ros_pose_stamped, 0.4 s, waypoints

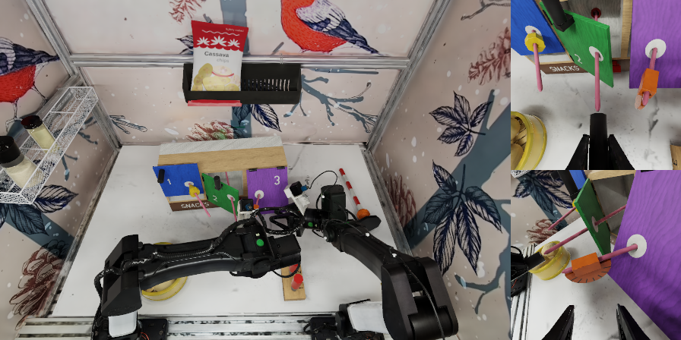R 289 -111 163, 29 90 -33, 82 -41 -40, 38. L 223 0 198, 74 25 -62, 17 -97 -19, 16. Camera -116 -31 883, 63 -2 -77, -1 -100 2
right_pose: {position: {x: 0.2886, y: -0.1115, z: 0.1631}, orientation: {x: -0.747, y: -0.327, z: -0.382, w: 0.434}}
right_gripper: {position: 0.0380}
left_pose: {position: {x: 0.2232, y: -0.0001, z: 0.1985}, orientation: {x: -0.899, y: -0.036, z: -0.419, w: 0.122}}
left_gripper: {position: 0.0164}

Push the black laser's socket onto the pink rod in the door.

right_pose: {position: {x: 0.2888, y: -0.1114, z: 0.1631}, orientation: {x: -0.747, y: -0.327, z: -0.382, w: 0.434}}
right_gripper: {position: 0.0383}
left_pose: {position: {x: 0.2296, y: 0.0004, z: 0.1982}, orientation: {x: -0.899, y: -0.037, z: -0.419, w: 0.122}}
left_gripper: {position: 0.0000}
